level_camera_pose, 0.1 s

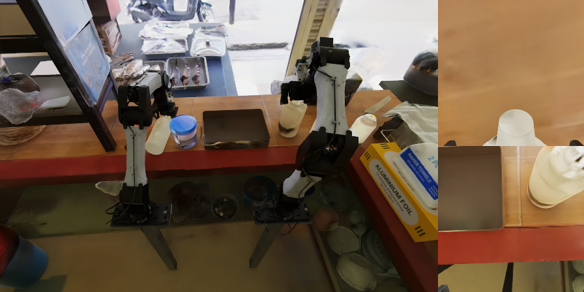R 278 493 627, -4 89 45, 100 3 4, 95. L -250 751 807, 1 100 5, 99 0 -14, 78. Camera 796, 1 76 65, 100 -1 0
R570623407496589545600503504095 L437688452501600505599500486078

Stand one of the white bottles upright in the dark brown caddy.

L438690451501600505599500487078
